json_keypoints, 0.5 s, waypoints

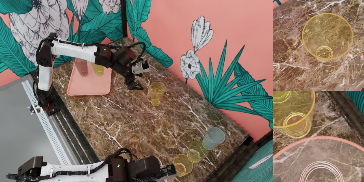R 223 -430 95, 58 -35 -74, -51 -86 2, 81. L 438 -27 175, 56 -41 -72, -59 -81 -1, 90. Camera 39 -508 873, 38 50 -78, 79 -61 0
{"right": {"points": [154.0, -387.8, 183.4, 248.9, -386.8, 94.3, 197.9, -473.6, 96.0]}, "left": {"points": [370.3, 22.2, 261.1, 405.1, -71.1, 174.4, 470.3, 18.1, 175.0]}}

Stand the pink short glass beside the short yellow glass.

{"right": {"points": [155.5, -396.7, 161.4, 249.2, -405.0, 76.3, 207.0, -475.3, 76.3]}, "left": {"points": [386.4, 3.6, 241.8, 417.5, -91.3, 154.9, 486.6, -3.3, 155.6]}}
